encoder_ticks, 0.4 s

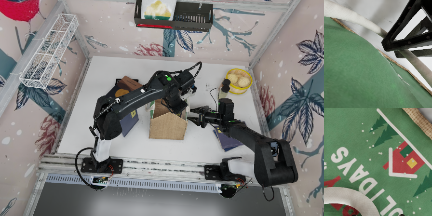R joints 11 73 26 10 -53 95, 261 -117 119, 31 88 -36, -67 -7 -74, 37. L joints -54 113 111 -72 5 -2, 254 -53 177, 7 -27 -96, -78 -61 11, 27. Camera -147 23 889, 49 0 -87, 5 -100 3
2175,2879,2338,2161,1445,3134,37,1437,3330,3306,1231,2111,2022,27

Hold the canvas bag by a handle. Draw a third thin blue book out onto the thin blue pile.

2174,2880,2343,2163,1454,3127,27,1431,3341,3306,1237,2100,2019,26
